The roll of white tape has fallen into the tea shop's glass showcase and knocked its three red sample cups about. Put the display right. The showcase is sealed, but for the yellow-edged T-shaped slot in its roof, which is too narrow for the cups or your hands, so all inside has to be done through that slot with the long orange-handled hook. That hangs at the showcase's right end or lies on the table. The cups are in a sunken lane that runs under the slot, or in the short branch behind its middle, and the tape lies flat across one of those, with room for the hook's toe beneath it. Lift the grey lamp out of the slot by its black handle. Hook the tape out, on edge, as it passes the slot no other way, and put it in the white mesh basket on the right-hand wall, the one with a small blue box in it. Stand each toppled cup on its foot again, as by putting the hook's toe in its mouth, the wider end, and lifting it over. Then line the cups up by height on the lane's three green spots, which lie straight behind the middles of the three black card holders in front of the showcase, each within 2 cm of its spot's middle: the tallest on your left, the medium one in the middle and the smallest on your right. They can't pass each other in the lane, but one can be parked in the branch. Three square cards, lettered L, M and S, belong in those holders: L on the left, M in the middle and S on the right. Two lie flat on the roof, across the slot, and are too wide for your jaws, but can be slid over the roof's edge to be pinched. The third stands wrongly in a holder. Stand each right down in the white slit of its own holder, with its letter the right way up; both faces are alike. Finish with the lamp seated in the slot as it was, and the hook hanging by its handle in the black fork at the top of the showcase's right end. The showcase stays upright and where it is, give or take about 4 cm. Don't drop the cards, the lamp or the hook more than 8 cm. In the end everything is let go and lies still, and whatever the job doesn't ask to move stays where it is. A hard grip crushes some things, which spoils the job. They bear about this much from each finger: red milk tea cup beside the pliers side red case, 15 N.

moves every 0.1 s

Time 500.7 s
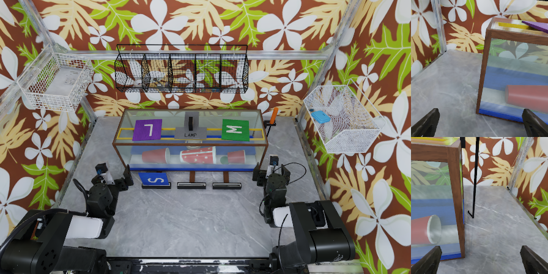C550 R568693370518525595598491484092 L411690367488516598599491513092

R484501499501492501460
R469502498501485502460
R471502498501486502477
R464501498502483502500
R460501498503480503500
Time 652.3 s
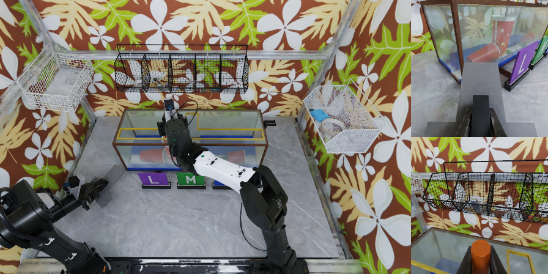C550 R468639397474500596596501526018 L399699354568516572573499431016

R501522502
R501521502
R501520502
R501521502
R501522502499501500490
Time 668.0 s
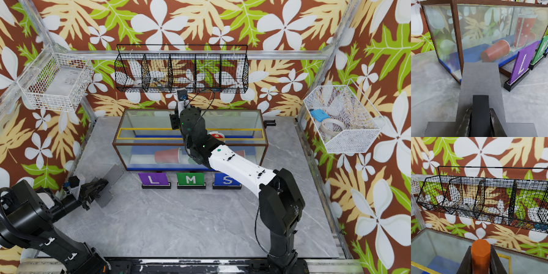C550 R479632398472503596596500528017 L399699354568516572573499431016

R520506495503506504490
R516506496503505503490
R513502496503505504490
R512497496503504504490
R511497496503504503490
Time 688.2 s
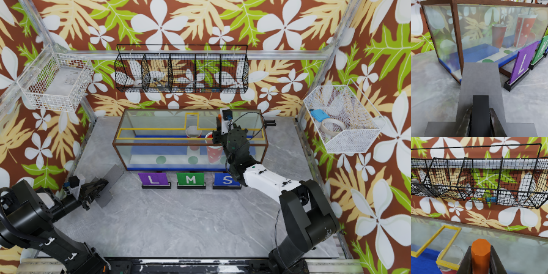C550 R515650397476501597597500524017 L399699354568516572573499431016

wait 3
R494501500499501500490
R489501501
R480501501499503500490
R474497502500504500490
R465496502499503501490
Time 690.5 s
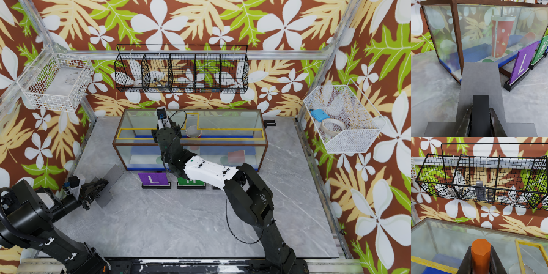C550 R460651399479502598598497521017 L399699354568516572573499431016

R454499495498499502490
R456499494498499502490
R465497493499498503490
R473496493499497503490
R484493493500496504490
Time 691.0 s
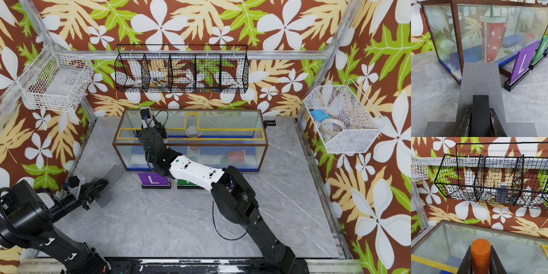C550 R448651399477502597597497523017 L399699354568516572573499431016

R491491493500496504490
R500487492500495504490
R508482491500494504490
R512476491500493503490
R513470490500493501490
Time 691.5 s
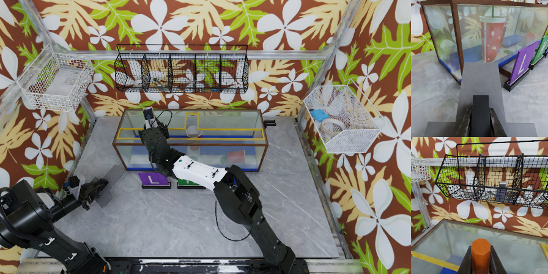C550 R450651398474502596596499526017 L399699354568516572573499431016

R509460490501493501490
R507452490501493501490
R507441491502493501490
R506433490502493501490
R506424489503493502490
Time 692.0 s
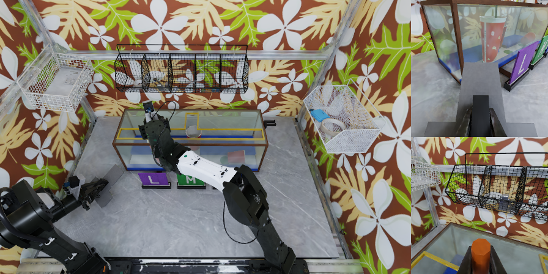C550 R450640397466503594594499534017 L399699354568516572573499431016

R507418487504493502490
R509422487504494501490
R510428487504495500490
R510438488503496499490
R509444489503496499490
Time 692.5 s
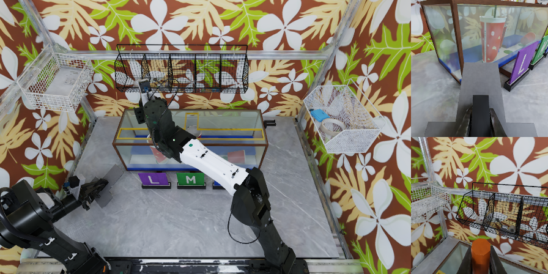C550 R451617395459497591591501541017 L399699354568516572573499431016

R513453490503496499490
R517463493503497498490
R522478496501497496490
R529477495502497496490
R538476492502497497490
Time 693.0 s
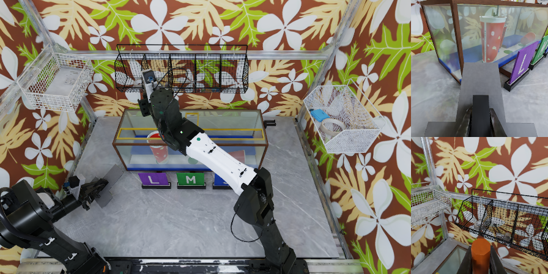C550 R456612396456498590590499544017 L399699354568516572573499431016

R543475491503498497490
R545479492503498496490
R545484495503498495490
R540490498502498495490
R536492499502498495490
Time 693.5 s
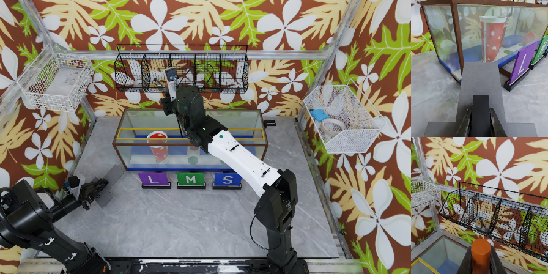C550 R472613398457504590590493544017 L399699354568516572573499431016

R527493504502498495490
R520493507502498494490
R513493515502499495490
R507497522501499494490
R501498531501500495490
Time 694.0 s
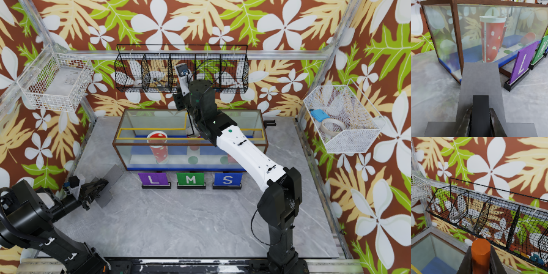C550 R480614406457505590590489543017 L399699354568516572573499431016

R497505536500501494490
R497511532500502495490
R499511526501502497490
R503511515502503500490
R505507508505504502490
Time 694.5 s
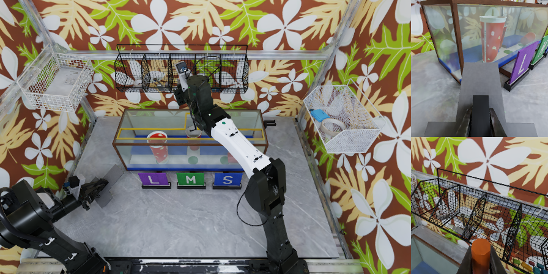C550 R479622418460508591590486541017 L399699354568516572573499431016

R508510502506505505490
R510515498506506506490
R514513495505507507490
R517501492507508509490
R517484491509507510490
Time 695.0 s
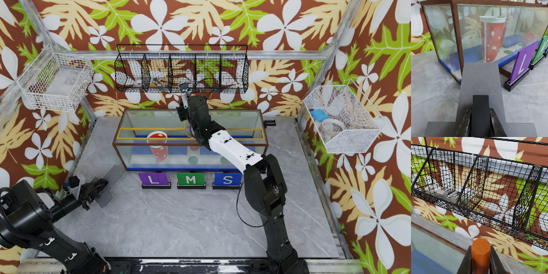C550 R480645420464513592592487537017 L399699354568516572573499431016

R516481492510507509490
R514481493509506508490
R513486494507506507490
R512487494506506506490
R510480495506505506490
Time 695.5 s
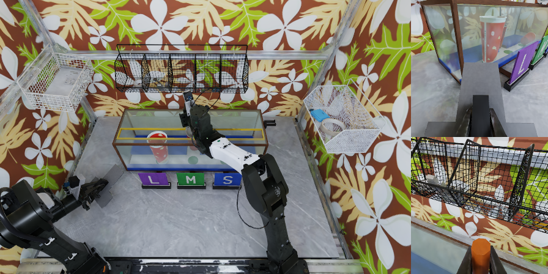C550 R483652419468509594594490533017 L399699354568516572573499431016

R509480495506505505490
R508482495505504504490
R508486495504504504490
R508488495503504503490
R507491495502504503490
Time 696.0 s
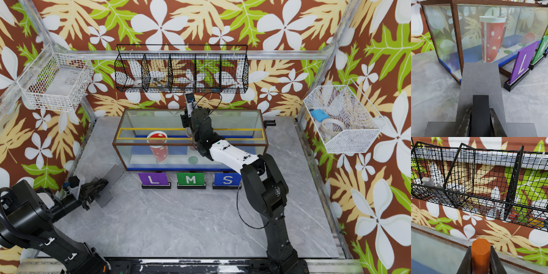C550 R485652419471504595595493530017 L399699354568516572573499431016

R506494495501504502490
R506497496500504501490
R506497496500503501490
R505497496
R504497496
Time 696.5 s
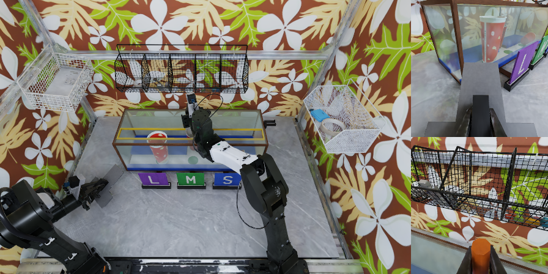C550 R486652419472502596596494528017 L399699354568516572573499431016

R503497496
R504497496
R504497496
R504497497
R503497498
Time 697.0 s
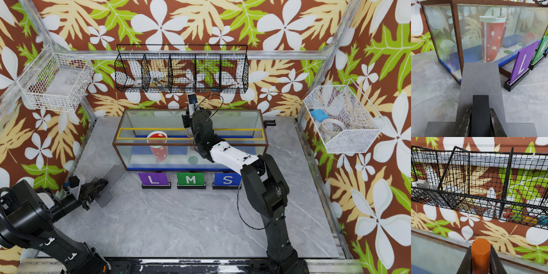C550 R486652418473502596596495527017 L399699354568516572573499431016

R502497499
R501497499
R500497499
R500497500
R500497500
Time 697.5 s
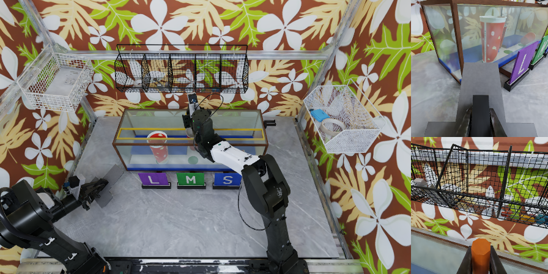C550 R487652418474504597596494526017 L399699354568516572573499431016

R499497500
R499497500
R500497500
R500497500
R500497500
R500496493500501500490
R500495486500503500490
R500496477500504500490
R500497470500505501490
R502500468499504502490
R504501467498504502490
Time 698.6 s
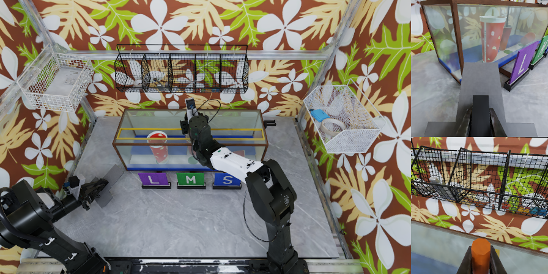C550 R486651408477506597597494524017 L399699354568516572573499431016

R505502469497503503490
R504503470496503503490
R503504477496502503490
R502505484495501503490
R500505491496500502490
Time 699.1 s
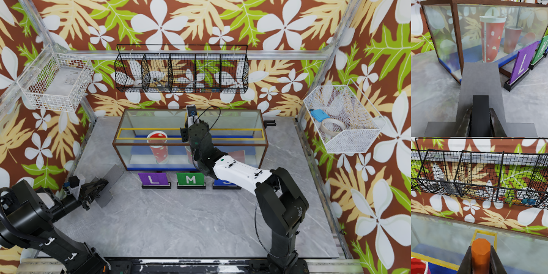C550 R488649398479508597598497522017 L399699354568516572573499431016

R499505494497499501490
R497502500
R496499504499498500490
R496492509500498500490
R496484513502498500490
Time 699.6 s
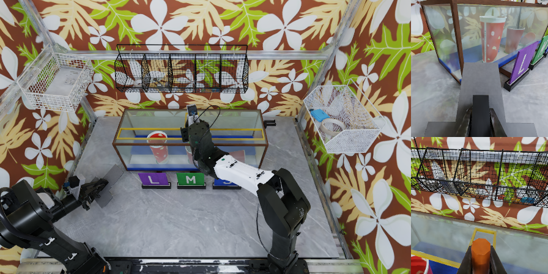C550 R488648398479510597598497522017 L399699354568516572573499431016

R495477508503498500490
R496476504503498499490
R496473499502498499490
R497463495502497499490
R499451493503497501490
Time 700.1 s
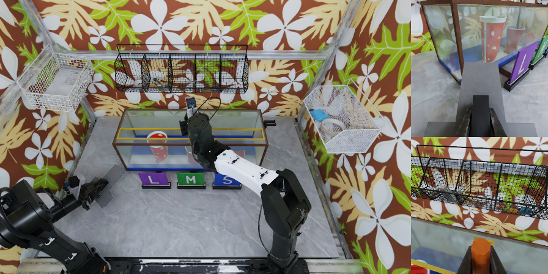C550 R488640399479509597597495522017 L399699354568516572573499431016

R501443493504497502490
R500446494504496503490
R498454496503496502490
R502466497502496501490
R507471498502495501490
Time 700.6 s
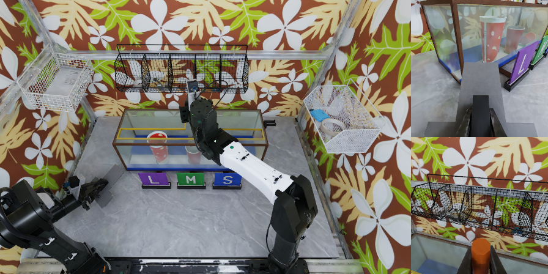C550 R489621397476504597597497524017 L399699354568516572573499431016

R517478498502495501490
R526479499503496502490
R534485498503496503490
R536495497503495502490
R536506499502494501490
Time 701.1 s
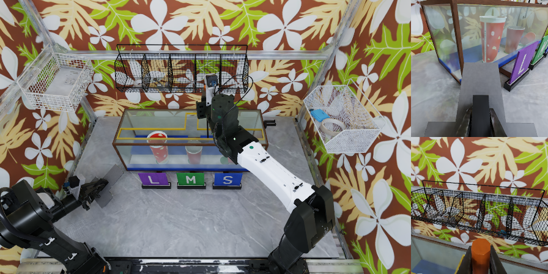C550 R504616396476502597597498524017 L399699354568516572573499431016

R534509501502494501490
R526506501502494501490
R525504500503494501490
R527502499504494501490
R526503499504495501490
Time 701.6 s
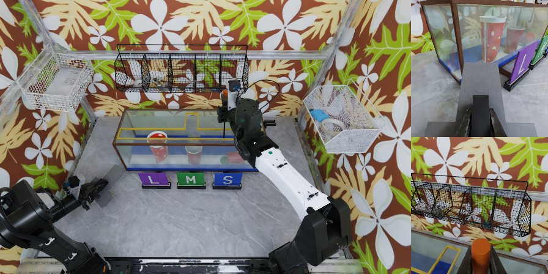C550 R520621396475504597597498525017 L399699354568516572573499431016

R529503500504496500490
R529503500504495500490
R526503500504495500490
R528504500504496499490
R528504500504495499490
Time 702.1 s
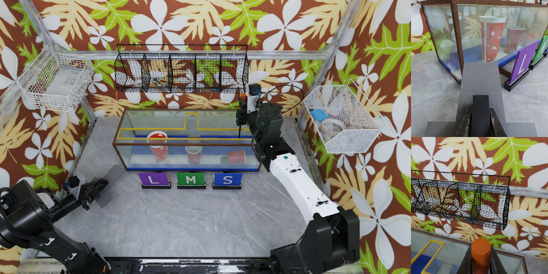C550 R536625396476504597597497524017 L399699354568516572573499431016

R524503500504496499490
R527503501504496498490
R528503501505496498490
R518501500504496498490
R517507501504498499490
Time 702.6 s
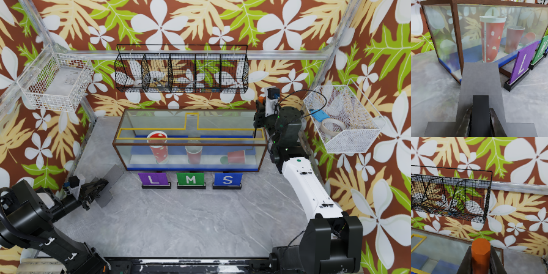C550 R550629396478504598597495522017 L399699354568516572573499431016

R513512501504498499490
R508511501504498499490
R507514502503499499490
R501512502504498499490
R500515503504498499490
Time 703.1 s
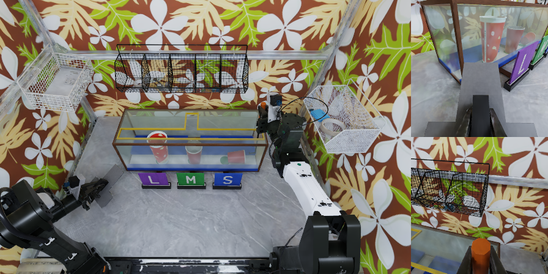C550 R553635396478504598597495522017 L399699354568516572573499431016

R501514503503498499490
R500511504503498499490
R499510505502498499490
R499512505
R499514505
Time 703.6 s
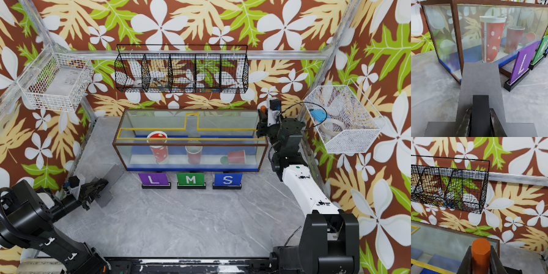C550 R554638395478503598597494522017 L399699354568516572573499431016

R498516506
R498517506
R499515506
R498511506
R498508506
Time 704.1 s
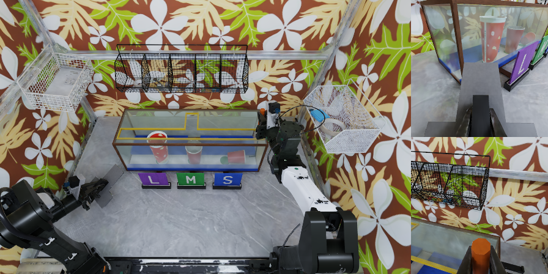C550 R554641395478503598597494522017 L399699354568516572573499431016

R498507506
R499507506
R499508506
R499508504
R499504502
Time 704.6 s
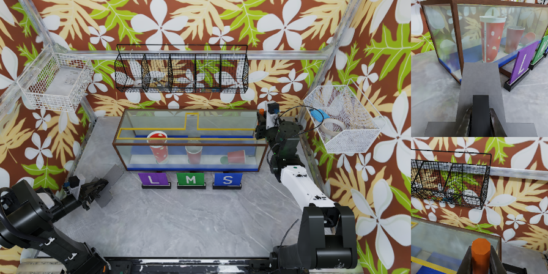C550 R553643396477503597597493523017 L399699354568516572573499431016

hold
hold
hold
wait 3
R500501500499501503490
R500500500500501506490
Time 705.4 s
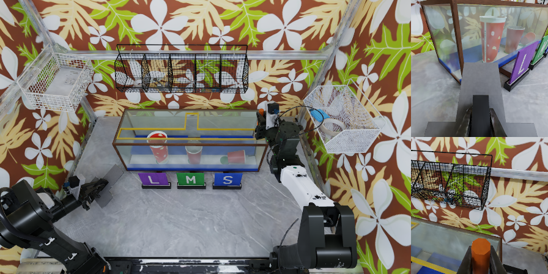C550 R553643396477502597597494524017 L399699354568516572573499431016

R498500500500501507490
R496501499500501507490
R492502499500501506490
R490502500500502505490
R486502500500502504490
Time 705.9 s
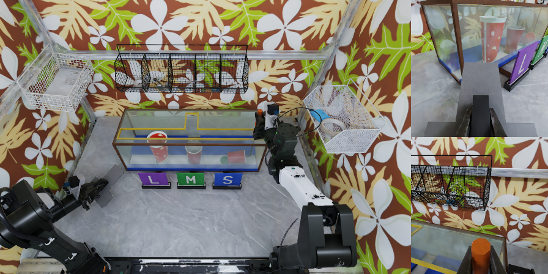C550 R551643396476501597597498524017 L399699354568516572573499431016

R486501500499502503490
R490498500498502502490
R493495500498502502490
R493490501498503502490
R490483501499503502490
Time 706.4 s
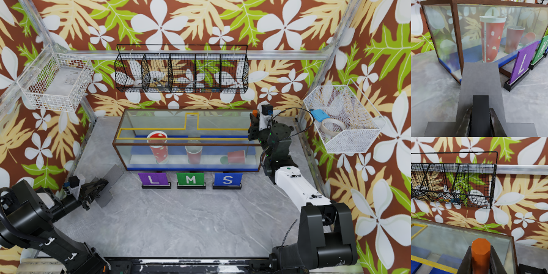C550 R547644396476503597597499524017 L399699354568516572573499431016

R485477501501503502490
R482475500502503502490
R478479499502503502490
R476483499501503502490
R476487499501503502490
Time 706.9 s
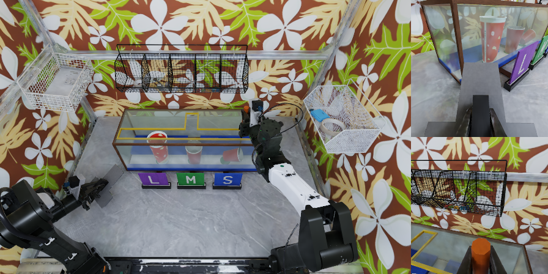C550 R537639396476501597597499524017 L399699354568516572573499431016

R477491501501503502490
R485493502500503502490
R488495502501503502490
R490493501502502502490
R488493500502501502490
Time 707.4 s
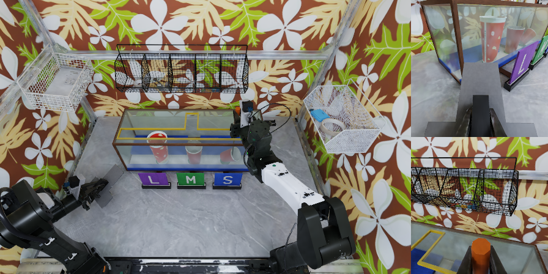C550 R530641396476502597597499524017 L399699354568516572573499431016

R489492500502501502490
R491492500502501502490
R492492501502501502490
R492492501502501502490
R493492501502501502490
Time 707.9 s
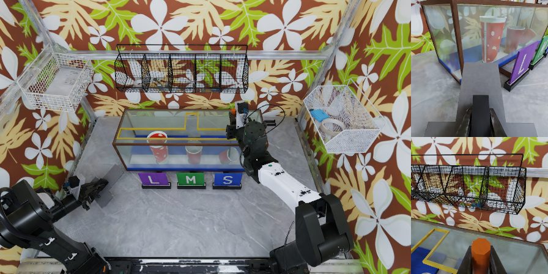C550 R527643396475503597597499525017 L399699354568516572573499431016

R493492500502501503490
R494492500503501503490
R496491500503501503490
R497492500502501502490
R498493500501502502490
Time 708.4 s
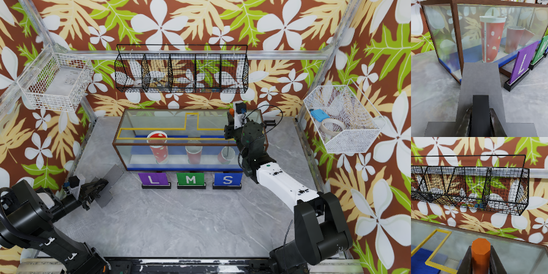C550 R525642396475502597597499525017 L399699354568516572573499431016

R499493500
R498493500
R499494501
R499494501
R499494501
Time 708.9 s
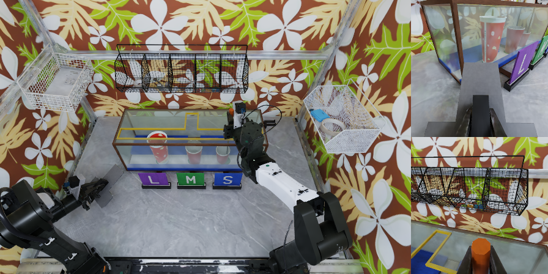C550 R525642396476501597597500524017 L399699354568516572573499431016

R500495500
R500498500
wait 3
R500506500
R501512500501499499490
R501519500
